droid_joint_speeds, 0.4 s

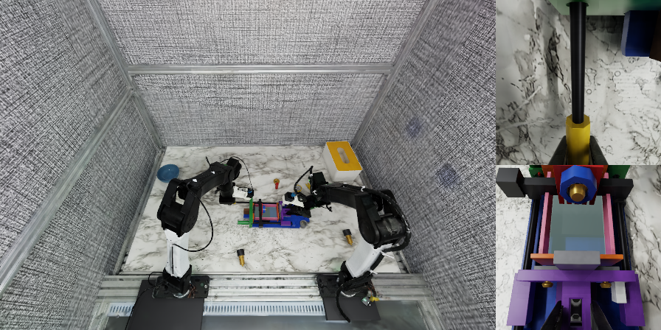R joints 11 102 53 -29 -46 -73, 292 -125 52, 1 73 -69, 100 -1 0, 22. L joints -24 115 83 -55 1 66, 345 144 46, 3 -4 -100, -100 1 -3, 16. Camera -138 52 897, 64 0 -77, 0 -100 -1

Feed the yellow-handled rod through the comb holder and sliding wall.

[0.03, -0.02, 0.01, 0.01, 0.05, 0.06, 1.00, -0.01, 0.00, 0.00, 0.00, 0.00, -0.01, 1.00]
